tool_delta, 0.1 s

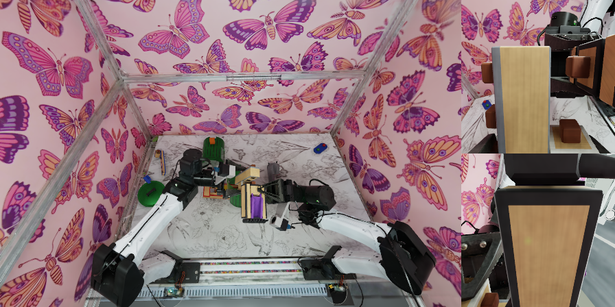R 78 524 273, -92 -37 -11, 39 -88 -29, 31. L 39 561 330, 100 10 -2, -5 27 -96, 74. Camera 888, -1 78 62, 100 1 0

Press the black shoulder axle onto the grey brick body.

R493497499500496503469 L500500500500500500459
